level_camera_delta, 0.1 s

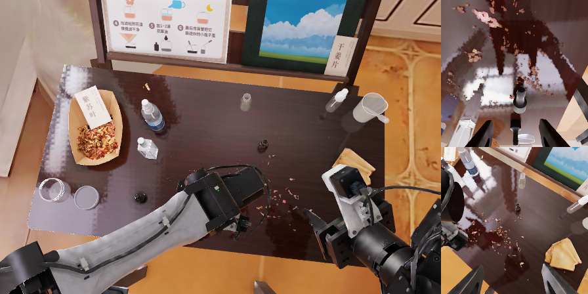R 172 552 46, -36 73 59, 86 1 51, 66. L -76 709 48, -29 95 8, -24 1 -97, 51. Camera 760, 0 97 25, 100 0 0

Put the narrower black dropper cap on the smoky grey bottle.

R500500500500500500501 L484489495500503506499
